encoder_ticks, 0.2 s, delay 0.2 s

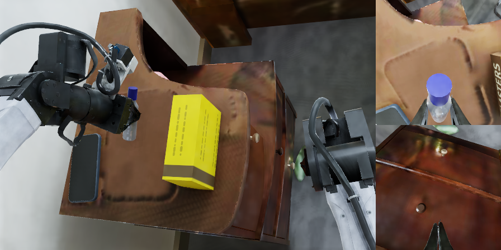R joints 14 189 93 26 -34 97, 363 -40 124, 16 61 -77, -95 -12 -29, 0. L joints 1 100 71 -49 4 18, 357 224 569, 21 -5 -98, -30 -95 -2, 26. Camera 148 -200 1196, 26 41 -87, 12 -91 -39
2203,4194,3104,2345,1666,3152,0,2062,3184,2851,1486,2089,2257,26

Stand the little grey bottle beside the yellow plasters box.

2203,4194,3104,2345,1666,3152,0,2090,3005,2632,1761,2203,2262,21
